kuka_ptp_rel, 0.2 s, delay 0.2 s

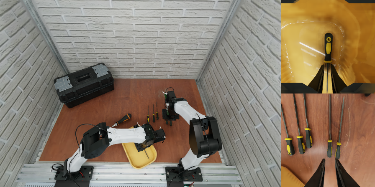R joints 11 95 63 -47 2 11, 321 -249 62, 16 0 -99, -1 -100 0, 24. L joints -72 127 96 -61 -11 -100, 157 -73 17, 15 11 -98, 47 -88 -2, 18. Camera -112 -55 888, 62 -1 -79, 1 -100 1

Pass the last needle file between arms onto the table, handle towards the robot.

R: PTP_REL {A1 0.08, A2 0.02, A3 -0.01, A4 -0.02, A5 0.01, A6 0.08}
R: GRIP(22.9)
L: PTP_REL {A1 0.00, A2 -0.03, A3 -0.08, A4 0.06, A5 0.00, A6 0.03}
